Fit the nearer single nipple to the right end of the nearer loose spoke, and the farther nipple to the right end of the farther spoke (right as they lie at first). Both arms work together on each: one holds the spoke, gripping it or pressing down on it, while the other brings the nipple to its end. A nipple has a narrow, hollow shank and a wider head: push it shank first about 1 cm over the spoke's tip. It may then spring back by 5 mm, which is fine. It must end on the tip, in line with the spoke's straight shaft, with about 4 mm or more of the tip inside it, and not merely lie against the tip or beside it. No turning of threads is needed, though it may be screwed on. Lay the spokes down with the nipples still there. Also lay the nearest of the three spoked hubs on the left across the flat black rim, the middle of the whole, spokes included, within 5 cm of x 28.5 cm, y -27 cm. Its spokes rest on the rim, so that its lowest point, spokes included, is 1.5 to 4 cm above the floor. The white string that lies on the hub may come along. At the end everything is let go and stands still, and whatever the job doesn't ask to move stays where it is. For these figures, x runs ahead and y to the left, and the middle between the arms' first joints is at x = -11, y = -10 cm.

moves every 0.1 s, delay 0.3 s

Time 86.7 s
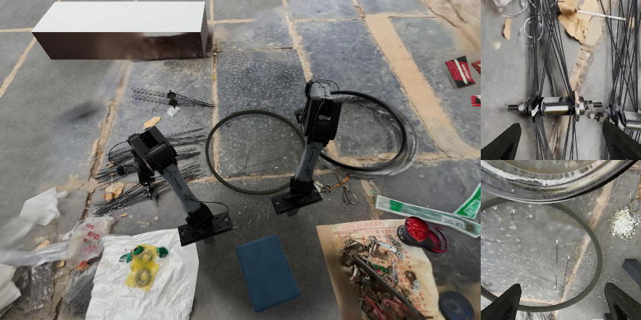C557 R578730439501600498532498405091 L386765396463592488460496592090

L504508486493500500500
L504508486493500500500
L504508486493500500500
L504508486493500500500
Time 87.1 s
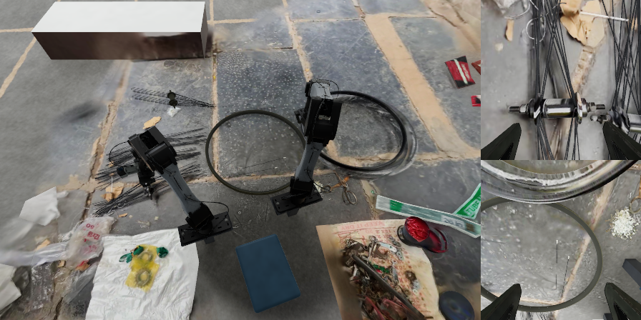C557 R578730439501600498532498405091 L386766396462592487460497592090

L504508486493500500500
L505508486493500500500
L504508486493500500500
L505508487493500499500
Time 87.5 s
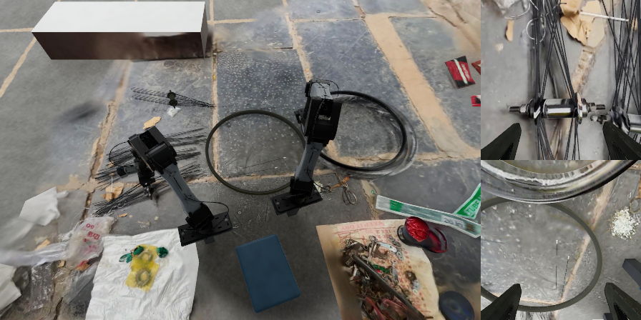C557 R578730439501600498532498405091 L386766396462592487460497592090

L506508488494500499500
L506508489494500499500
L505507489494500499500
L505507489495500499500
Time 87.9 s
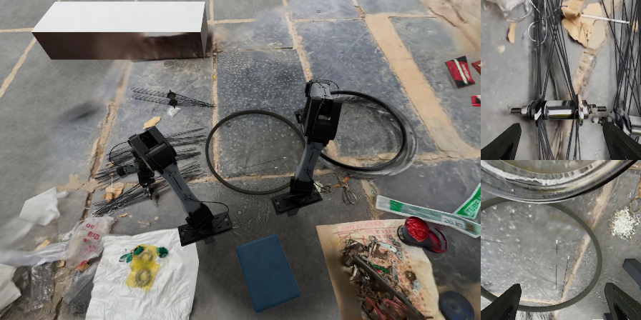C557 R578730439501600498532498405091 L386766395461591485460498591090

L505507489495500499500
L505507489495500499500
L505507489495500499500
L505507489495500499500
L505506490495500499500
L504505493496500499500
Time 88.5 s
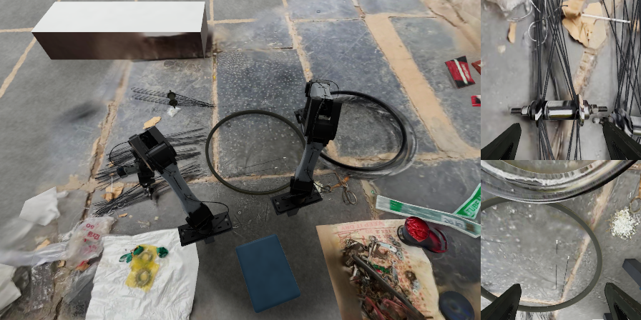C557 R578730439501600498532498405091 L386766395461591485460498592090

L502502496
L502501498
L501500498
L502501498
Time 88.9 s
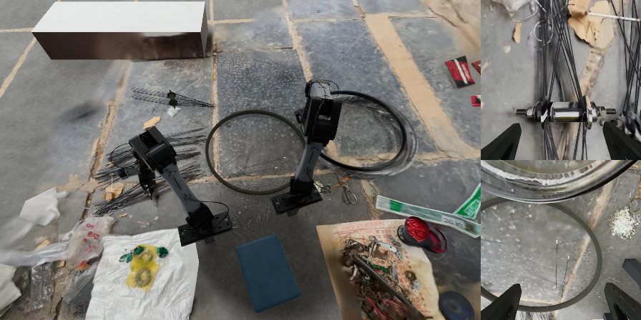C557 R578730439501600498532498405091 L387768393462591482459501591090

L502501499
L502501498
L502501498
L502501498
L502501498
L502501498
L502501499
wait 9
L499505503
L498511505
L498509505
L496507506
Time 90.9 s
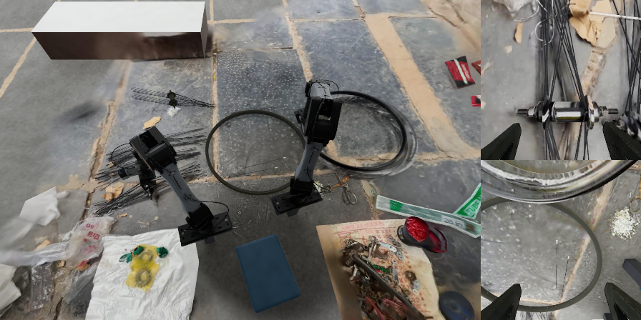C557 R578730439501600498532498405092 L387768393462590481460502591090

L493504508503499502500
L493505509503499502500
L493502508503499502500
L493503508503499502500
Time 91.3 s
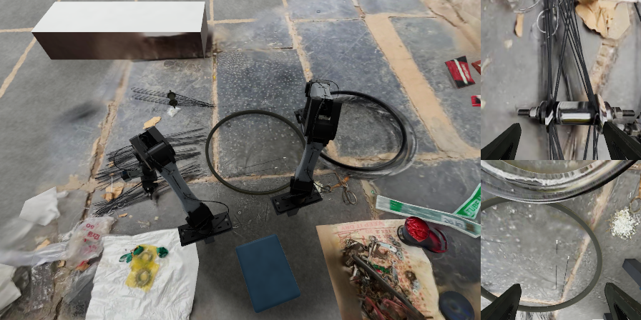C557 R578730439501600498532498405092 L389773392464591478460506592090

L493506508504499502500
L494509508503499502500
L496511506
L496507504
